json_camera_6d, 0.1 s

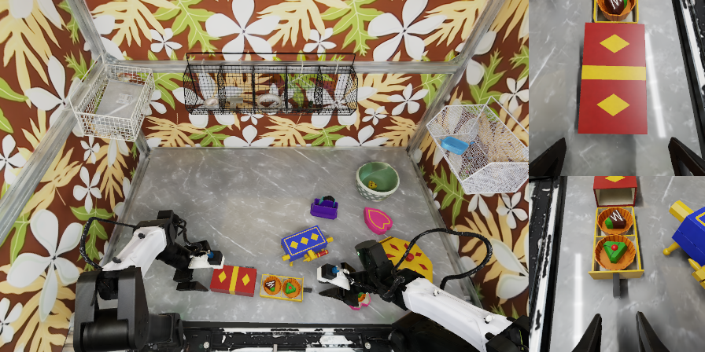R 171 324 813, -75 35 56, 12 -76 64, 29. L -166 285 825, 56 58 59, -12 76 -63, 92. Camera 888, 0 -63 -78
{"right": {"position": [0.171, 0.324, 0.813], "rotation": [-0.649, -0.546, -0.530, 0.121, -0.761, 0.637], "gripper": 0.029}, "left": {"position": [-0.166, 0.285, 0.825], "rotation": [0.819, -0.285, -0.498, -0.119, 0.764, -0.634], "gripper": 0.092}}

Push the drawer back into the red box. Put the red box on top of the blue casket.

{"right": {"position": [0.171, 0.324, 0.813], "rotation": [-0.649, -0.546, -0.530, 0.121, -0.761, 0.637], "gripper": 0.030}, "left": {"position": [-0.164, 0.285, 0.827], "rotation": [0.821, -0.280, -0.497, -0.119, 0.768, -0.630], "gripper": 0.092}}
